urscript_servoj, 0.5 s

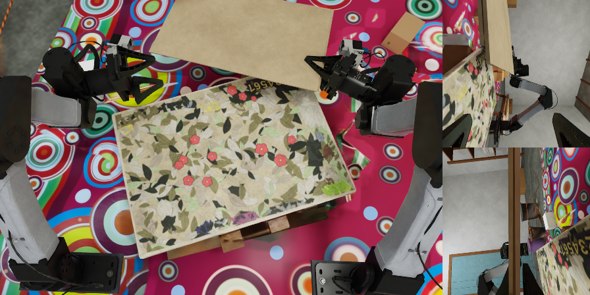R joints -5 130 57 67 -64 90, 477 -203 308, 52 86 -5, -10 1 -99, 11. L joints 1 129 57 71 78 -90, 430 152 328, 23 -97 0, 2 0 100, 90. Camera 50 -21 938, 32 2 -95, 3 -100 -2
servoj([-0.0916, 2.2712, 0.9950, 1.1674, -1.1210, 1.5667]) # right
rq_move(223) # right
servoj([0.0152, 2.2449, 0.9886, 1.2316, 1.3571, -1.5658]) # left
rq_move(5) # left

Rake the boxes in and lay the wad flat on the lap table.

servoj([-0.1624, 2.1641, 1.0599, 1.0085, -0.6485, 1.5232]) # right
rq_move(255) # right
servoj([0.0469, 2.2993, 1.1113, 0.9785, 1.1601, -1.3346]) # left
rq_move(1) # left
